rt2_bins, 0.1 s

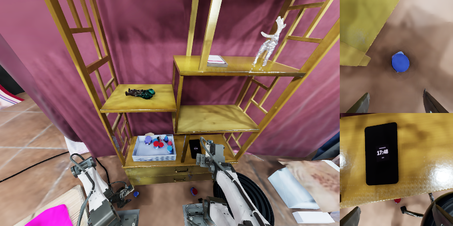R 254 -272 465, 62 -12 -78, -18 -98 0, 91. L 202 262 66, 29 -49 -82, -87 -49 -2, 67. Camera -83 0 1107, 78 -8 -62, -8 -100 4

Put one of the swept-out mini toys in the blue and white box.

0 128 128 128 128 128 128 0 128 122 122 126 131 132 72
